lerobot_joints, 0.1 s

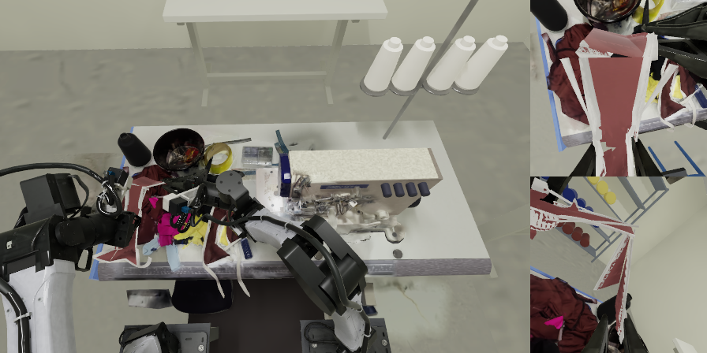R joints 42 119 69 52 -33 -46, 363 216 217, 26 97 4, 65 -20 73, 12. L joints 19 69 75 -71 15 29, 263 278 241, 47 -10 -88, -22 -98 -1, 31. Camera 57 -20 816, 47 -1 -88, -3 -100 0
{"right_j1.pos": 41.7, "right_j2.pos": 119.4, "right_j3.pos": 69.1, "right_j4.pos": 52.2, "right_j5.pos": -33.1, "right_j6.pos": -46.1, "right_grip.pos": 13, "left_j1.pos": 19.3, "left_j2.pos": 69.3, "left_j3.pos": 74.6, "left_j4.pos": -70.7, "left_j5.pos": 14.7, "left_j6.pos": 29.0, "left_grip.pos": 34}

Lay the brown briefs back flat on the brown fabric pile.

{"right_j1.pos": 41.1, "right_j2.pos": 119.3, "right_j3.pos": 71.8, "right_j4.pos": 50.3, "right_j5.pos": -33.3, "right_j6.pos": -59.6, "right_grip.pos": 12, "left_j1.pos": 22.1, "left_j2.pos": 69.1, "left_j3.pos": 73.9, "left_j4.pos": -71.5, "left_j5.pos": 17.8, "left_j6.pos": 33.7, "left_grip.pos": 22}
